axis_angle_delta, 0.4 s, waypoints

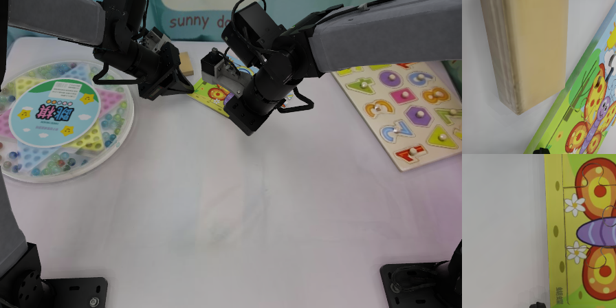R 309 -4 27, 21 29 -93, 77 -63 -2, 0. L 403 96 17, 14 -66 -73, 14 -72 68, 0. Camera -61 44 533, 50 -5 -86, -5 -100 3

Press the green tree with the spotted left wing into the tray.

right position: 0.5 0.5 0.5; rotation: 0.33 -0.80 -0.49 3.0
left position: -0.1 0.3 -0.4; rotation: 0.66 0.51 0.55 1.8
